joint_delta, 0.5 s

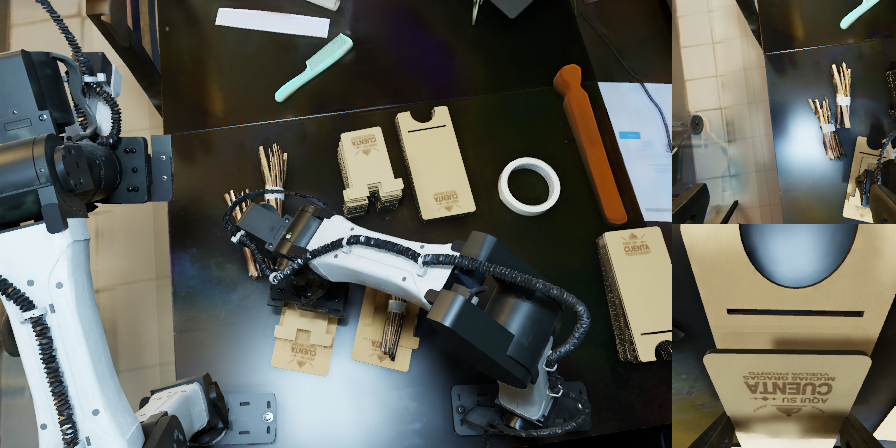R joints 58 112 75 -54 -9 69, 165 77 33, -14 6 -99, -20 -98 -3, 65. L joints 13 76 98 -84 7 12, 271 272 318, 47 -1 -88, -2 -100 0, 94. Camera -17 43 918, 33 -1 -94, -4 -100 0

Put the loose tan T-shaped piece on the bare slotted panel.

R493521473537488499496 L500500500500500500501
